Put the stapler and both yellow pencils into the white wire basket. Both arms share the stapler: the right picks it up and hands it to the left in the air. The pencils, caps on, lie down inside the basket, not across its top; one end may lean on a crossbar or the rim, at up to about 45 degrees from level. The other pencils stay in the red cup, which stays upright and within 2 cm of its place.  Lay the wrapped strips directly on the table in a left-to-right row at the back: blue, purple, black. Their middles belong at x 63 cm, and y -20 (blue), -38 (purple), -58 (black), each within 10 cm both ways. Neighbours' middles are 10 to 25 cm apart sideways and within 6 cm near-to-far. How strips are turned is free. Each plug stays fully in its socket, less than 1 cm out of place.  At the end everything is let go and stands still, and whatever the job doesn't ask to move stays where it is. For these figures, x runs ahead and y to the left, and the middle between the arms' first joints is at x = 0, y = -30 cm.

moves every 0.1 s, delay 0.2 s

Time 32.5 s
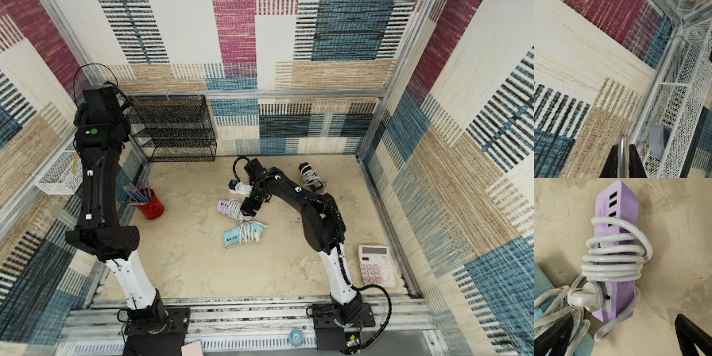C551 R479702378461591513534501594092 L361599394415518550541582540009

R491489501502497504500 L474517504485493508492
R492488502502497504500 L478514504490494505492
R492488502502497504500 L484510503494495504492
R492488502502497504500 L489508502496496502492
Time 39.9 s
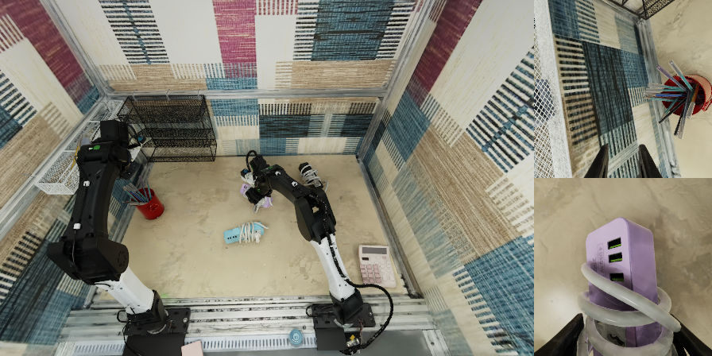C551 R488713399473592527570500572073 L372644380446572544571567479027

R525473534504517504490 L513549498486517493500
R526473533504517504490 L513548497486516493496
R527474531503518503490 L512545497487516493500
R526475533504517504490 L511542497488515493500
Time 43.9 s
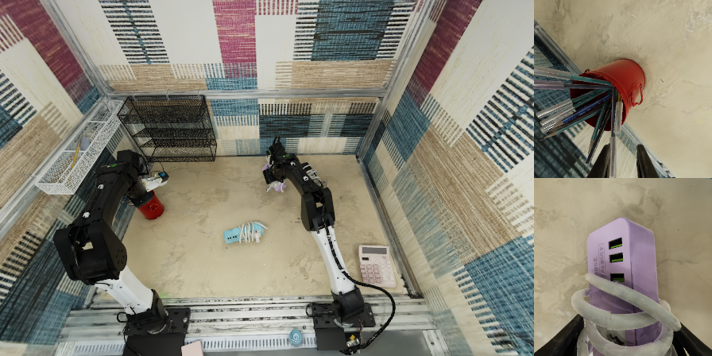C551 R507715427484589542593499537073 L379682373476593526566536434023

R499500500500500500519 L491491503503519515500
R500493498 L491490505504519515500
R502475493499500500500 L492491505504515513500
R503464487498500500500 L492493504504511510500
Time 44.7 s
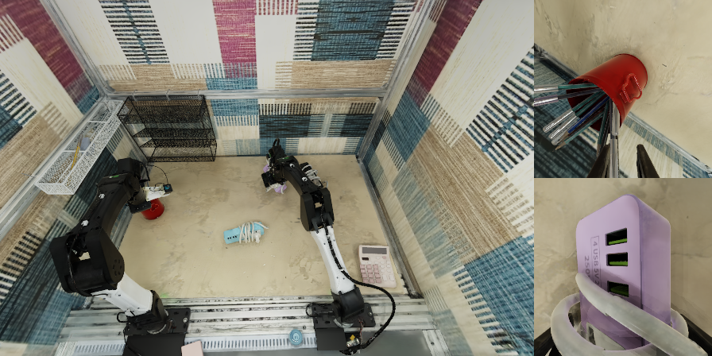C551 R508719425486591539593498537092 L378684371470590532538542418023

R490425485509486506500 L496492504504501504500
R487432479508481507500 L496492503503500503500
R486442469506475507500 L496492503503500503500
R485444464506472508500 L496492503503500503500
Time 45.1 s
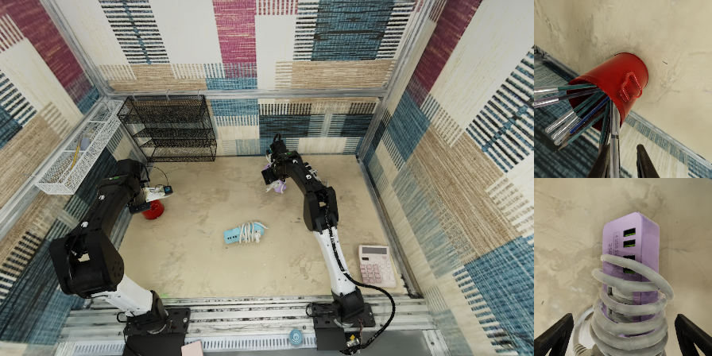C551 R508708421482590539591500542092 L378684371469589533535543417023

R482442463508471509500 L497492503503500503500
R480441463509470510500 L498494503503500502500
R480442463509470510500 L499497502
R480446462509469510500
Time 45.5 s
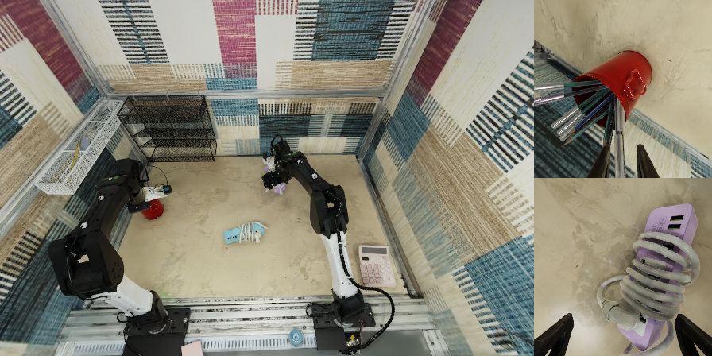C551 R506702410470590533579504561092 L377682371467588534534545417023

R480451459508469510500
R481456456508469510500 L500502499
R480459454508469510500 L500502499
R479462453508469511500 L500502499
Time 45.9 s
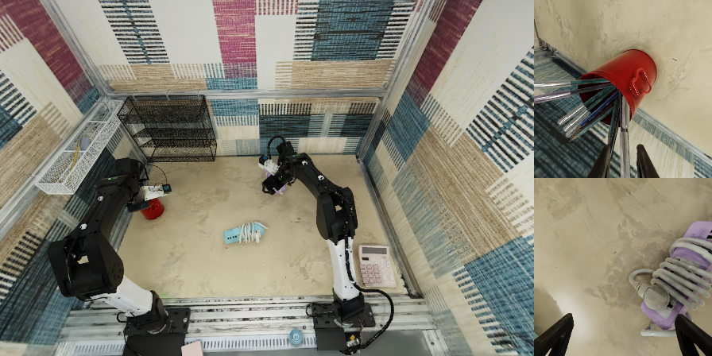C551 R503696400456586525561507579092 L377682372466587536533547418023

R478465452509469511500
R477470452509468511500
R478473452508468511500
R478477453508469512500
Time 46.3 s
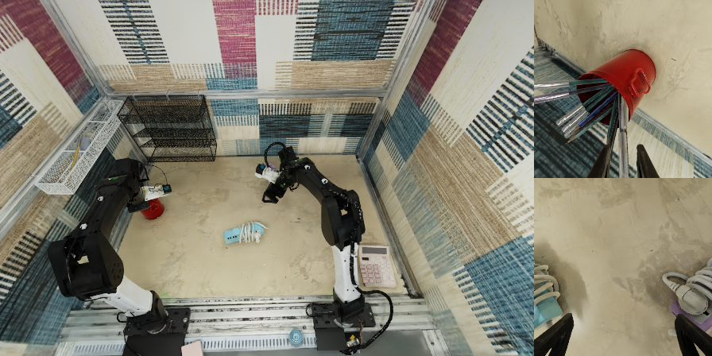C551 R499695388446583514538509592092 L377682372467587536533546418023

R480480453508469512500
R481482452507469512500
R481482455508469512500
R484477466507476511500
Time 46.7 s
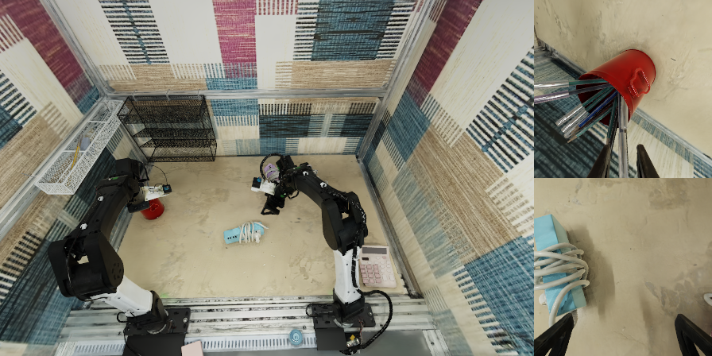C551 R495698376439579501512509599092 L377682371467587536533546418023

R486478468506479510500
R488478470505481510500
R490482468503482509500
R490481471502484508500
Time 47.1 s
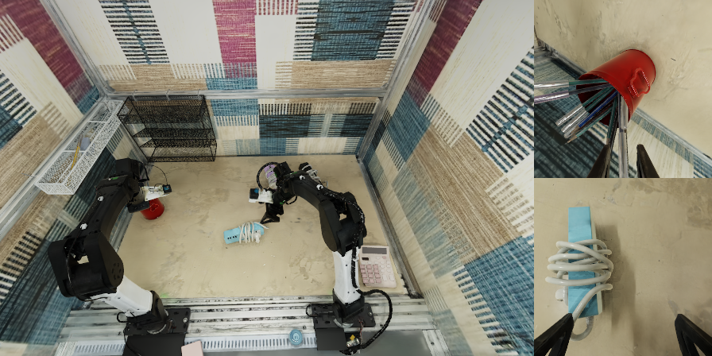C551 R492701369436576491491505599092 L377682371467587536533546418023

R491480474502487507500
R492481476500489506500
R493483476499490506500
R493482478499491506500
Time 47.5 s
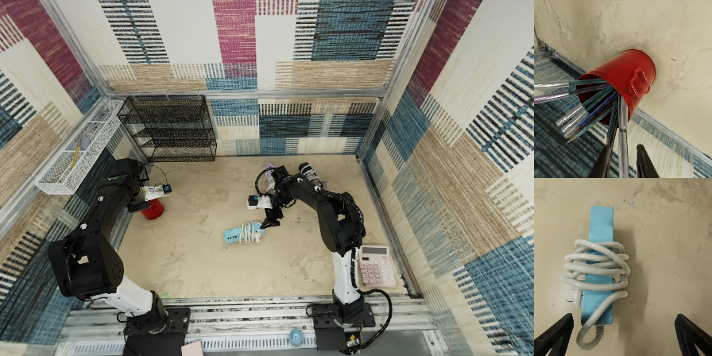C551 R490703364435575485479502598092 L377682371467587536533546418023

R494484478498492505500
R494484478498492505500
R494483480498493505500
R495483482498494504500
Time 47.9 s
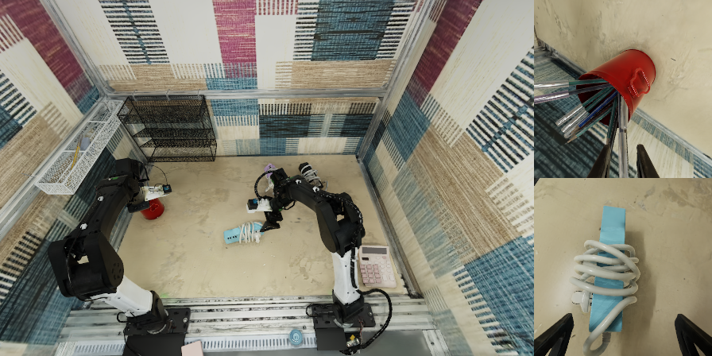C551 R489704361435574482474501597092 L377682371467587536533546418023

R496482484497495504500
R496481485497496504500
R497481486497496504500
R496481486497497504500
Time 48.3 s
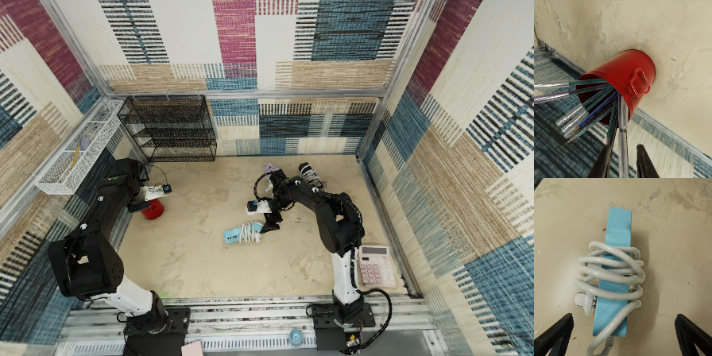C551 R489704360435574481471500596092 L377682371467587536533546418023

R497482488498497503500
R498484492499498503500
R499486496
R500490500
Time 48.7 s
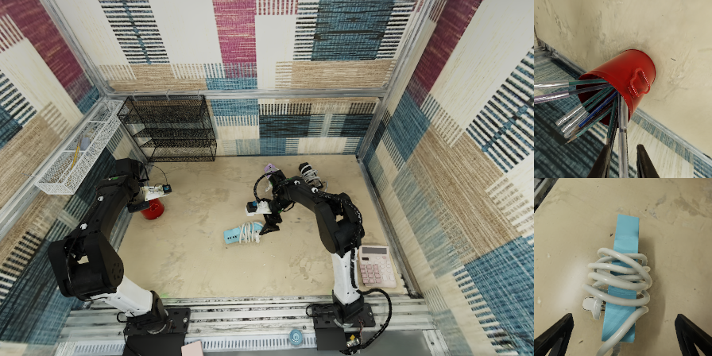C551 R488703358434572477469502595092 L377682371467587536533546418023

R500495502
R500498503
R500499504
R500499504
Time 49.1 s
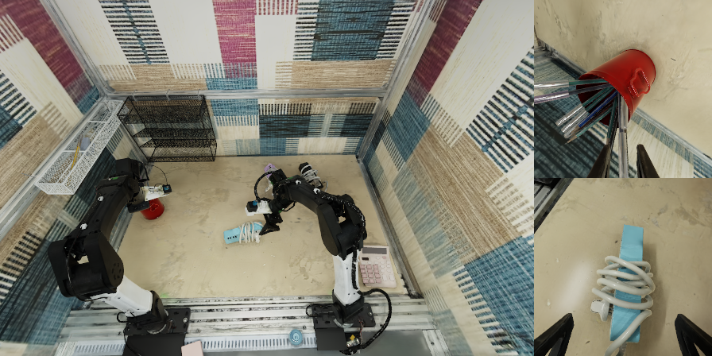C551 R488700356433570476468502595092 L377682371467587536533546418023

R500500503
R500501502
R501502501
R501502501
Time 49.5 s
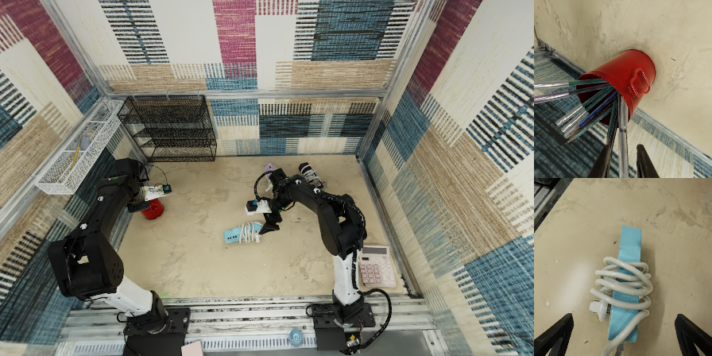C551 R488699357433570476468501595092 L377682371467587536533546418023

R501502501
R501502501
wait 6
R492508503502505500500 L497507503501502500500
R483514506505509501500 L495515507501504500500
R479523499504509500500 L494520508501504500500
R478523494502507500500 L493519509501503499500
R482515497502505501500 L495515509
R485512501502504501500 L496513509
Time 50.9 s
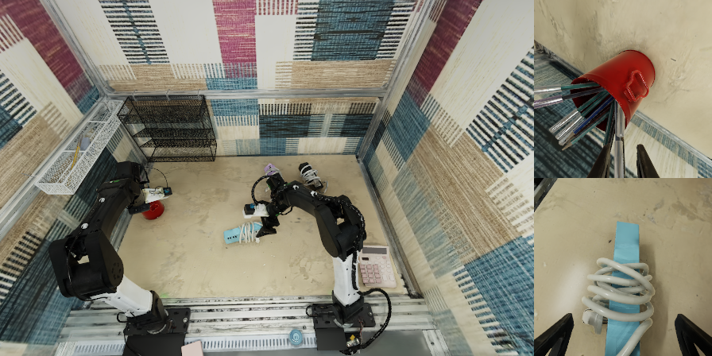C551 R484705356432571480473501596092 L376686372467587536531546417023

R488513502502503500500 L497511507
R488515499 L498511506
R489518498 L498512505
R491519497499501499500 L498510505
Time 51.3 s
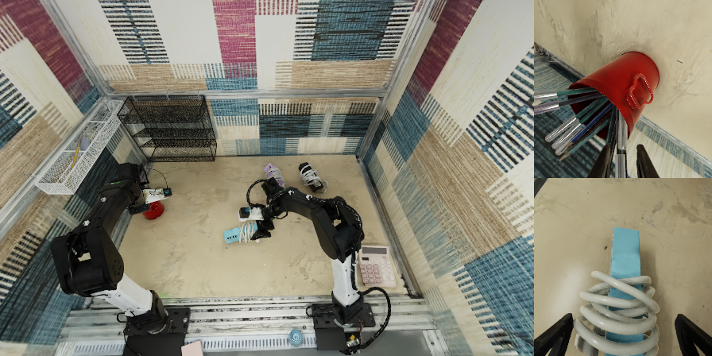C551 R480707355431571483476499597092 L374688374467587538530547417023

R493521497 L498508504
R494521496 L498507504
R494521495498500498500 L499506504499500500500
R494520494 L499506504
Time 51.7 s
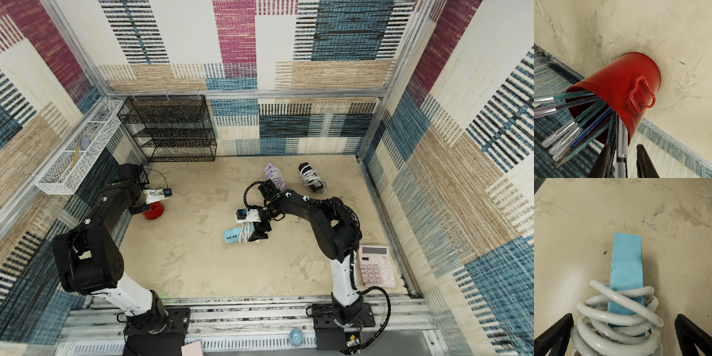C551 R478708354431570484476499597092 L374689374467587538530547417023

R495518495 L499505503
R497515496 L499504503
R499514496 L499504503
R499513497 L499503503
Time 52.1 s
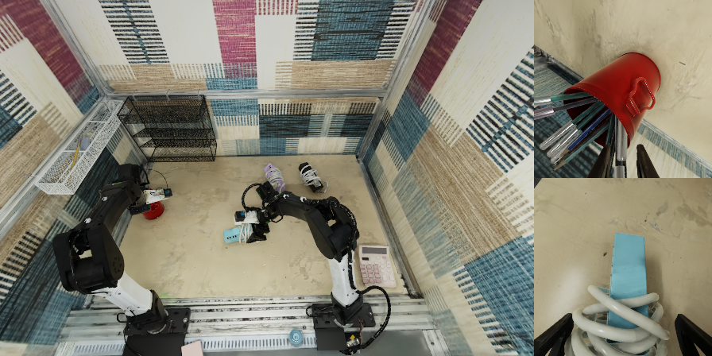C551 R476710353431570483475499597092 L374690374467587537530547417023

R499513497 L499501502
R499513497 L499499502
R500512497 L499497502
R500509497 L500497502
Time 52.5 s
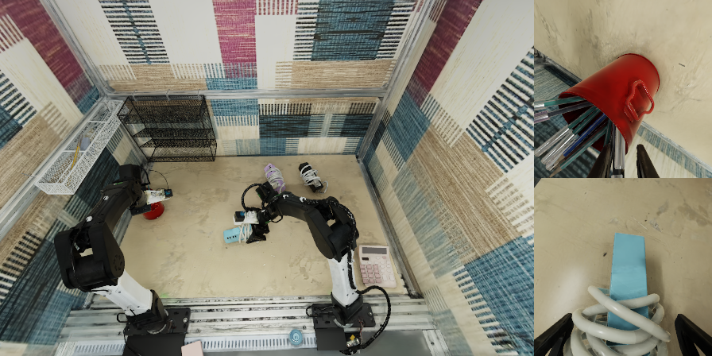C551 R476711353431571483476500597092 L374692375468587536530546416023

R501508497 L500498502
R501505497 L500498502
R501503498 L499498501
R501502498 L499498501
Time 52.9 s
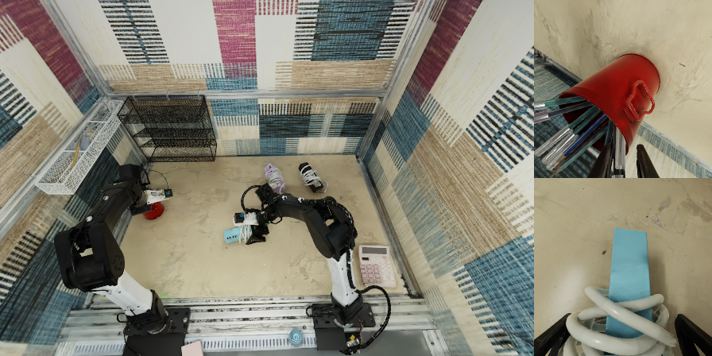C551 R476713353431571483476500597092 L374692375467587537530546417023

R501502498
R501502498
R501502498
R501502498
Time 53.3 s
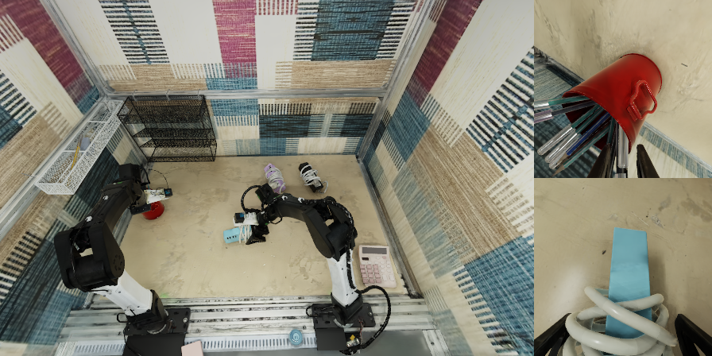C551 R476713353431571483476500597092 L374691375467587537530547417023

R501502498
R501502498
R501502498
R501502498
R501502498499500500460 L500501500500500500477
R501502498499500500460 L500501500500500500477
R501504498499500499460 L500501500500500500492
R502505499500500498460 L500501500500500500493
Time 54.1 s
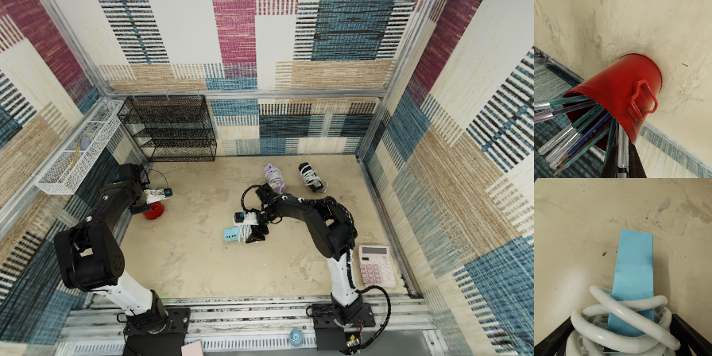C551 R475713353431570483476501597080 L374691375467587537530547417009

R502506499500500498460 L505499500499499502493
R503506500500500498460 L509496500498499505493
R504491499500500497460 L509483494498498505493
R505476499499501496460 L508471488499498504493
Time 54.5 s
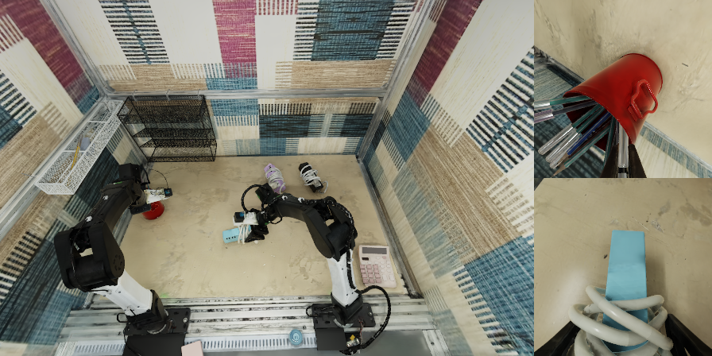C551 R475712353430569482476501597074 L374691375467587537529547417008

R501464513501507498490 L503462480500497502493
R498452528504512501490 L500456474500497501493
R495457543505518503490 L500452470501497500493
R492461555506522505490 L499453469
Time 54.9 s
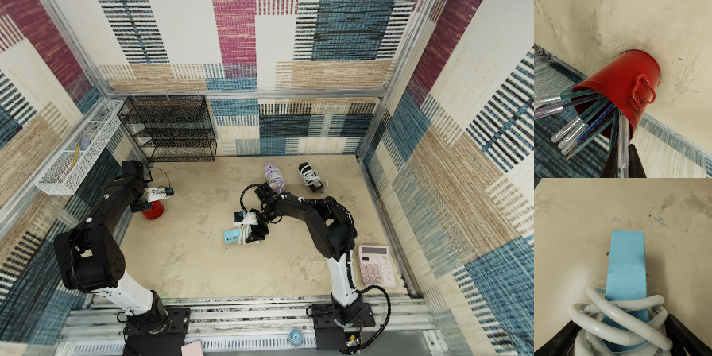C551 R476712352434573481479506598074 L375685374463586535527546416008

R490464560507524506490 L499456469
R490468564507525507490 L500457470498498499493
R489471564507525507490 L503457475499499498493
R488470564508525507490 L505457477499501498493
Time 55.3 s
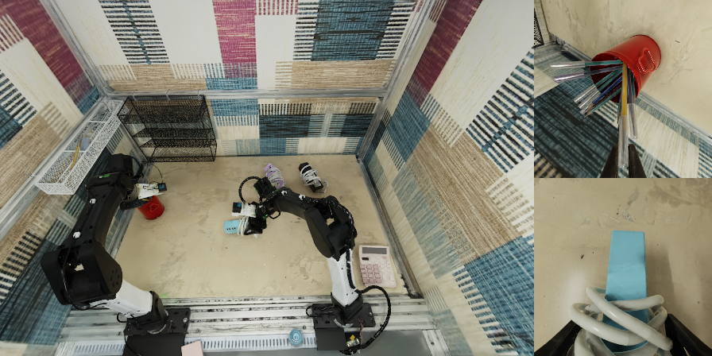C551 R476710361435576492497508600073 L375671368462585537529549417008

R488467567509525507490 L505458480504502497493
R488464570510526508490 L505458482509503496493
R489464572511526508490 L504459481513503495493
R491465572511527507490 L504458483516503494493
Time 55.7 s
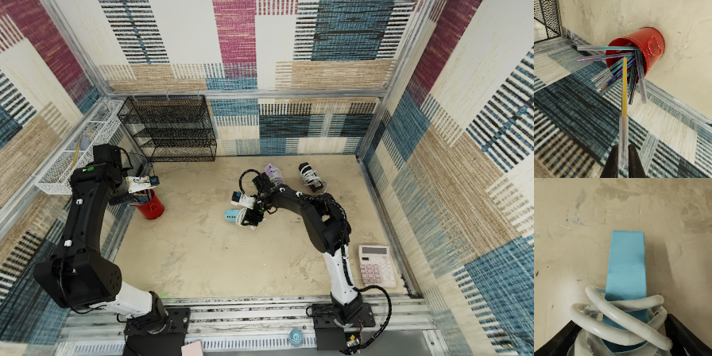C551 R474712373437578505519509598073 L374658365462584539529551419008

R492465572511527506490 L505458485517504494493
R493466571511527506490 L505458487517504494493
R495467570511527506490 L505457487518505494493
R496467569510527506490 L505454487519505494493
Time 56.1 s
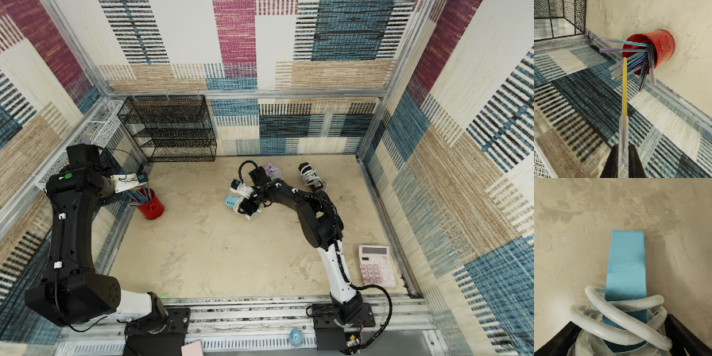C551 R472712388442579521542507591073 L373647361466579551531560427008

R497468568510528505490 L505452486519505495493
R498469566509528504490 L505450487520505495493
R501469565509527504490 L505451487519506495493
R503467565509526504490 L504453486518506494493
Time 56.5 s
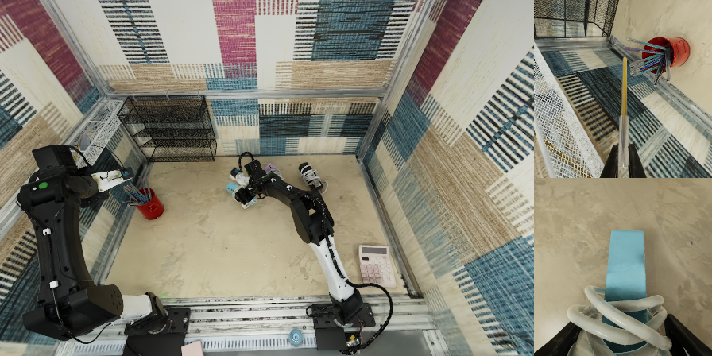C551 R470711403450579536562504579073 L370635357470571563534570437008

R500500500500500500490 L500500500500500500493
R500500500500500500490 L500500500500500500493
R503501488499496500490 L502508502
R501499493498497499490 L498501498
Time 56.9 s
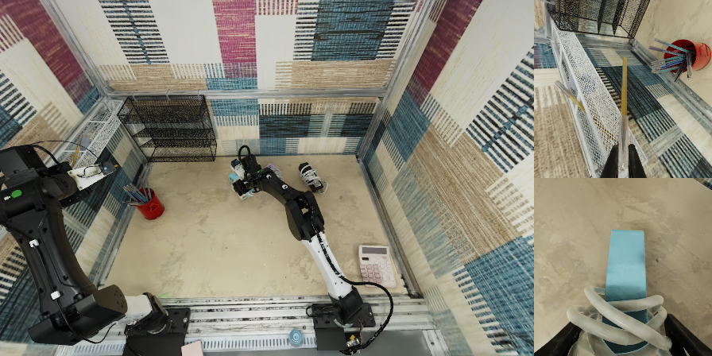C551 R469712413456578545573502569073 L368625355471563572535577447008

R502500492497497499490 L500499497
R502500492497497499490 L501499498
R502500492497497499490 L501499498
R502491496498501499490 L501489493503498499493
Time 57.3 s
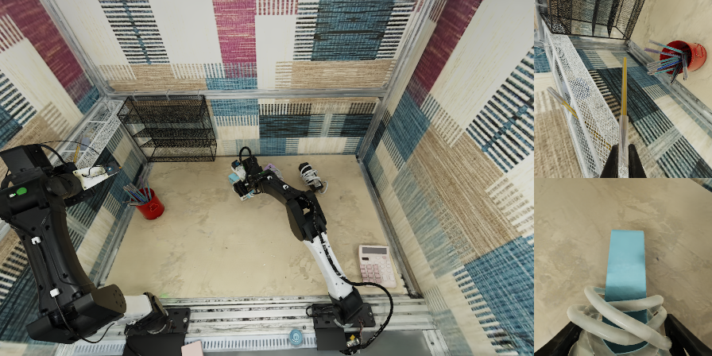C551 R469712413455577546572501569073 L368626355471564571535576445008

R502482500499504500490 L502480489505496498493
R501479506501507501490 L502468485508494497493
R499475513503508502490 L503461484510493497493
R497478521505508503490 L503461483510493496493
R496480528507508505490 L504464484510494495493
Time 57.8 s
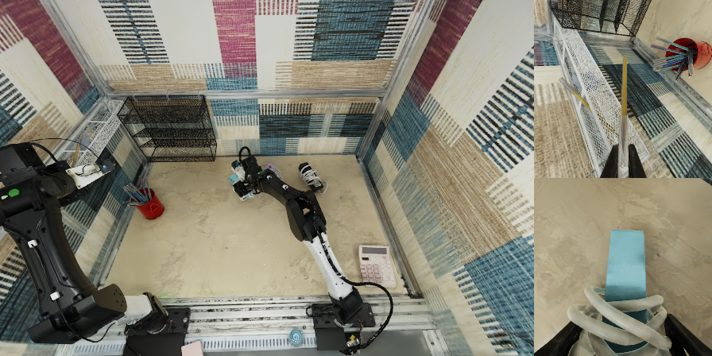C551 R469712412457579544574502568073 L366620353467561572537579450008

R495483530509507505490 L498468485510495495493
R495485529509506506490 L493472487510497495493
R496488527509505505490 L483482487508498495493
R497491526509505505490 L477490488507499496493
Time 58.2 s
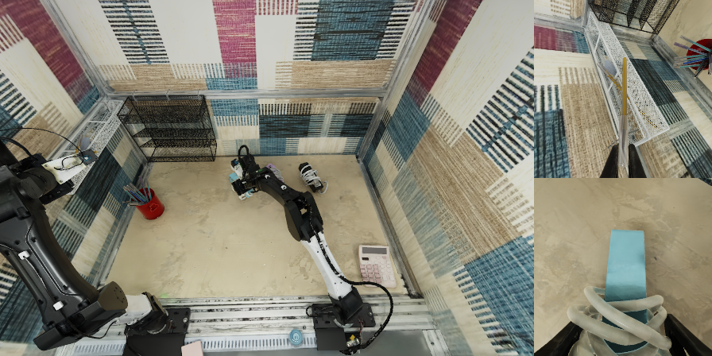C551 R468712414459579545576502565073 L365606347461551576539584463008

R498491524508504505490 L486497494505501496493
R500500500500500500490 L500500500500500500493
L500500500500500500493
hold
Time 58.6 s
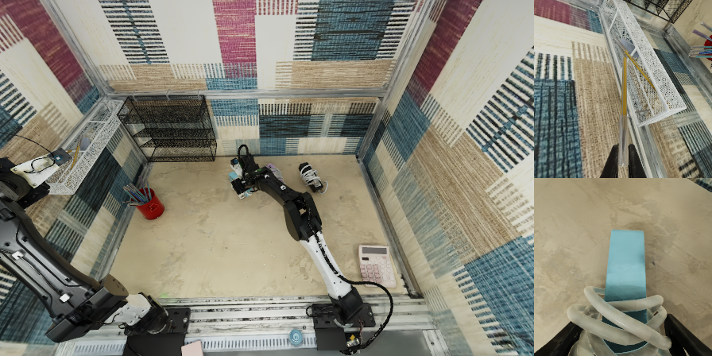C551 R468712415459579546577502564072 L356603341457548576544585471008

L497499497
hold
hold
hold
